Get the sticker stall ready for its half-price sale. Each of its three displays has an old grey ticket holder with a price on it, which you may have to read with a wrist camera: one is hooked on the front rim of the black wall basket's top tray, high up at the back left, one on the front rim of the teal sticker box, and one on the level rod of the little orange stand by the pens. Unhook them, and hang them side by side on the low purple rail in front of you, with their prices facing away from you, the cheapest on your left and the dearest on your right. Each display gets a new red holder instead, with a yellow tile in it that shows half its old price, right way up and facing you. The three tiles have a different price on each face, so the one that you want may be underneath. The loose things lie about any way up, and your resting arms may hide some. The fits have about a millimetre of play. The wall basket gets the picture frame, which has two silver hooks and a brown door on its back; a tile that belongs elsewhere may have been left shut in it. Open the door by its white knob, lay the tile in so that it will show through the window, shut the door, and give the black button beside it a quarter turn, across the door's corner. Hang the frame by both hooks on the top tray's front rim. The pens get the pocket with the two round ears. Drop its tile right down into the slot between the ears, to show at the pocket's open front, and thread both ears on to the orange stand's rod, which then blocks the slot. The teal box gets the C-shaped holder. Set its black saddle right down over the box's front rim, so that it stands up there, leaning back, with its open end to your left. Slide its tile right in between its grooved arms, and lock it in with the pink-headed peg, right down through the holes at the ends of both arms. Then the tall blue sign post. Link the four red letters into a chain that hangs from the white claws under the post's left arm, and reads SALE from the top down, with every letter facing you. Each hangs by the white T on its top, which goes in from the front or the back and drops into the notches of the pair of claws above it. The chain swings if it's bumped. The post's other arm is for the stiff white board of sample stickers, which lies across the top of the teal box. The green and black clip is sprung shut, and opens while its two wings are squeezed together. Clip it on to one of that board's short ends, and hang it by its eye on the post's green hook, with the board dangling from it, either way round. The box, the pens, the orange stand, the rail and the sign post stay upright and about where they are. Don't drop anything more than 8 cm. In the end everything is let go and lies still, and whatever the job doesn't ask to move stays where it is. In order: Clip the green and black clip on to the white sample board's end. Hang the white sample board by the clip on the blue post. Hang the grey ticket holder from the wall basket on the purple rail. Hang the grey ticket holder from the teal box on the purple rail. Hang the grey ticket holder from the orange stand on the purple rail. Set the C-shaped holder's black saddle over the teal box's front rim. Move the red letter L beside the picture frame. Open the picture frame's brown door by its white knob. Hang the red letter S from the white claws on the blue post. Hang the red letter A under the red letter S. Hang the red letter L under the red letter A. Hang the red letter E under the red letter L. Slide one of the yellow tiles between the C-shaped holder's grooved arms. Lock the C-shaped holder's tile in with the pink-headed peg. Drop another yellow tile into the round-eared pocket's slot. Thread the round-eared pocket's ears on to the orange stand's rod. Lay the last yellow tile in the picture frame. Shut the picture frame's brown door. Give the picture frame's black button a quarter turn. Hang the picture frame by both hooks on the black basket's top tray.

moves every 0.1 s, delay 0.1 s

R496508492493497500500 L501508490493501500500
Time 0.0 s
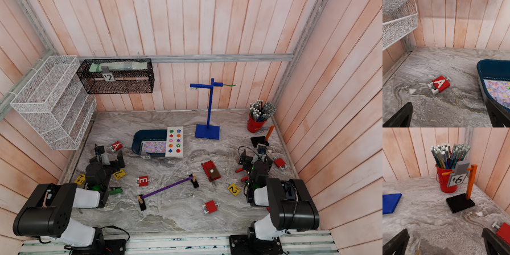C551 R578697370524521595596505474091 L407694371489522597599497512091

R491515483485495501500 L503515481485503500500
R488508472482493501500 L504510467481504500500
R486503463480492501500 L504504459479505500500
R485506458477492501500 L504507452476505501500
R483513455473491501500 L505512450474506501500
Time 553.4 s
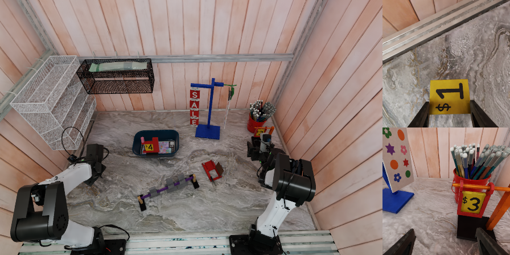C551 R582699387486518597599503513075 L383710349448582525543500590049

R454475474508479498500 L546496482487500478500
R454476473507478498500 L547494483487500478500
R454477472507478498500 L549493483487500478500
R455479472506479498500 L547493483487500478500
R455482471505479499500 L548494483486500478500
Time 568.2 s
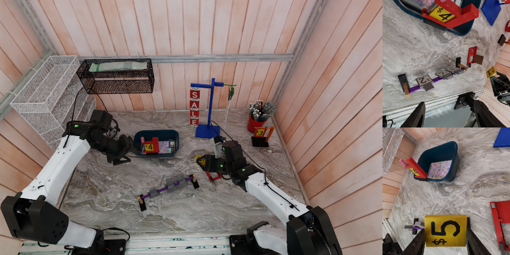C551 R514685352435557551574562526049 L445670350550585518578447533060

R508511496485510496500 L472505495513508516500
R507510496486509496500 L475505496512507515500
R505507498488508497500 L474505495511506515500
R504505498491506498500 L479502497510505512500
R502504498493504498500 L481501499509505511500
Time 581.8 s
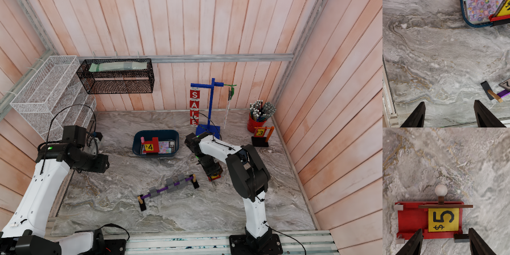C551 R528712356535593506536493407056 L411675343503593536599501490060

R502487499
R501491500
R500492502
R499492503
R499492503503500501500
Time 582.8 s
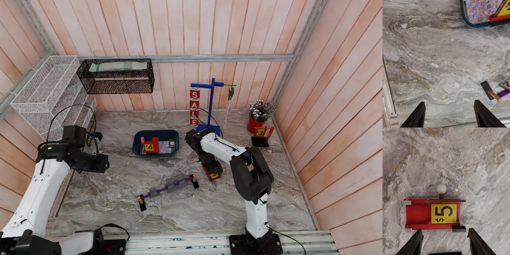C551 R528708356534594507536494407056 L411675343503593536599501490060

hold
R499498503499493501460
R498495504498485502460
R500487504496478503463
R502480504496474504483
R504480503495472504500
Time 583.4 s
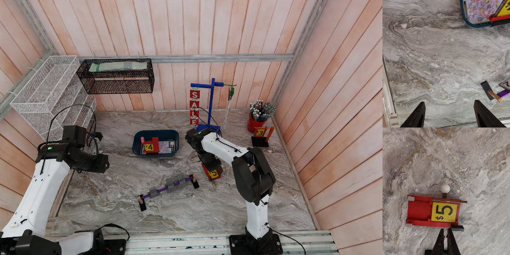C551 R529705356533594510548493412002 L411675343503593536599501490060

R505482500493470504500
R504489497491469504500
R504494496490469504500
R504500495490469504500
R504504494490470504500
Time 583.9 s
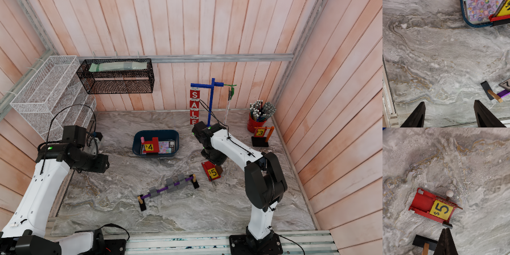C551 R532697357525596515574491433000 L411675343503593536599501490060

R504506494490470505500
R503507496491470505500
R502506497492469506500
R501507498493469507500
R500507499494469507500
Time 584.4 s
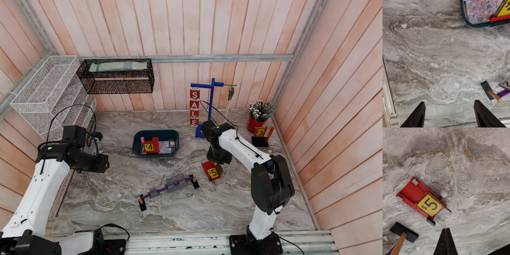C551 R537696355519598512592487462000 L411675343503593536599501490060

R500507500494470507500
R499509500494470507500
R500511499493470507500
R500514499494472507500
R501516501495473508500
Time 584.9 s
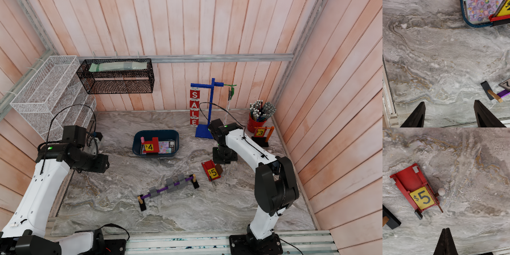C551 R541697355512599508599489495000 L411675343503593536599501490060

R500519502495475508500
R499520503496478508500
R496520503497481507500
R495520502497484506500
R495520502497487506500
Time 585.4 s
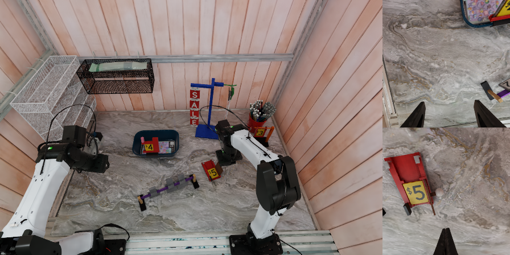C551 R544701355506600505597493522000 L411675343503593536599501490060

R496520503497489505500
R497521503496490505500
R497522503496491505500
R495521501496493505500
R494518500497495505500
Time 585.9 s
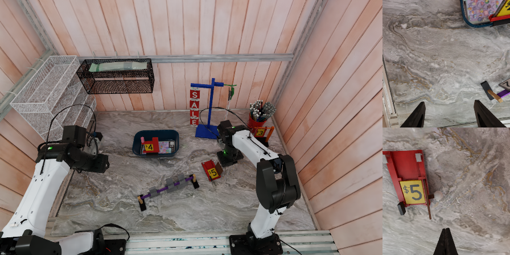C551 R546703356504600504595495531000 L411675343503593536599501490060

R493516500497497504500
R493514500497498504500
R493514500497498504500
R493514500497499504500
R494513500498499503500
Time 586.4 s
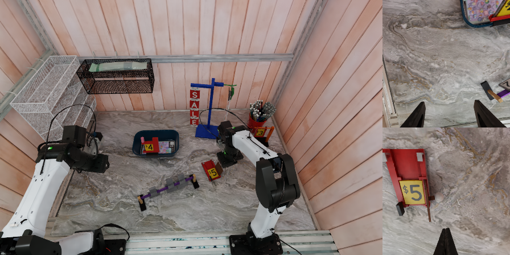C551 R545705356503600504594496534000 L411675343503593536599501490060

R496508499
R498502500
hold
hold
hold
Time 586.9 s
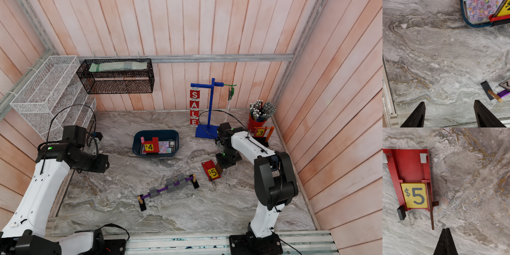C551 R544708356500600502594499535000 L411675343503593536599501490060

hold
R500501500
R500503500
R499509500
R498514499
R495515498
R492514498
R488509498
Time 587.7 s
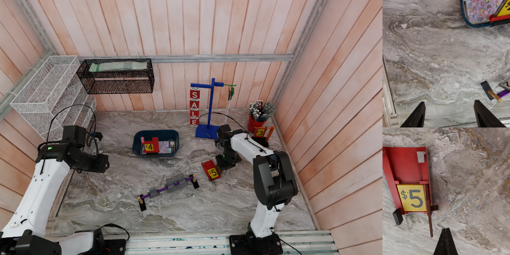C551 R544711355500600502594499535000 L411675343503593536599501490060

R483505496
R482503495
R483502494
R484502493
R484502493
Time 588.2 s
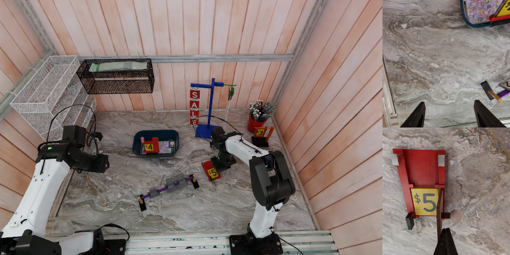C551 R538712354500600503593499536000 L411675343503593536599501490060

R484504492
R485507493
R487510493
R488513495
R492510496
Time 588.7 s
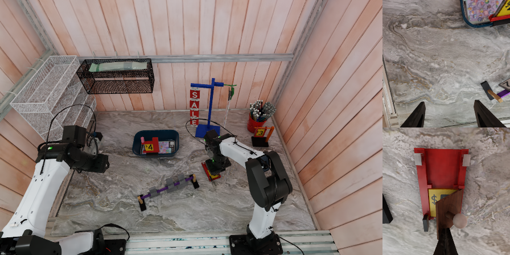C551 R532714351500600502593499536000 L411675343503593536599501490060

R494509498
R496508499
R496509499
R496511498
R496511498
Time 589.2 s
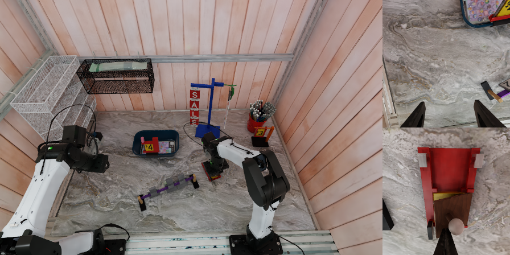C551 R530717351500600502594499535000 L411675343503593536599501490060

R496511498
R497510499
R498509499
R498506499
R498504499
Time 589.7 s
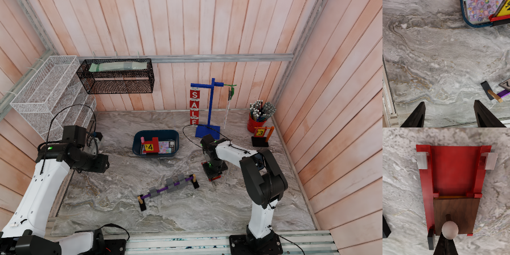C551 R530720350500600502594499535000 L411675344503593536599501490060

R498503499
R499503499
R499503498
R499503498
R500502499
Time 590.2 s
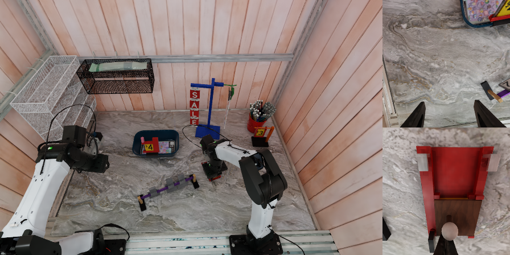C551 R529720351500600503594499534000 L411675344503593536599501490060

R500502499
R500502499
R500502499
R500502499
R500502499
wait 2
R501499499
R501497500
R496489512505500503500
R491481525511500505500
R492477516513500506500
R492473507515500506500
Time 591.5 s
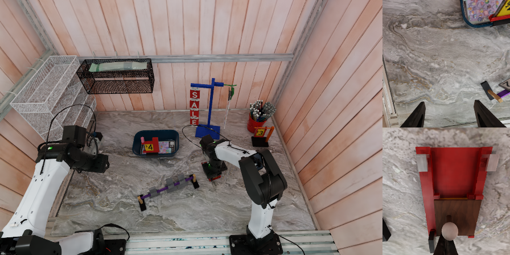C551 R529720352500600505594499534000 L411675344503593536599501490060

R494471497514500506500
R495473498512500505500
R497477500511501504500
R499481501511501504500
R500482498511501503500
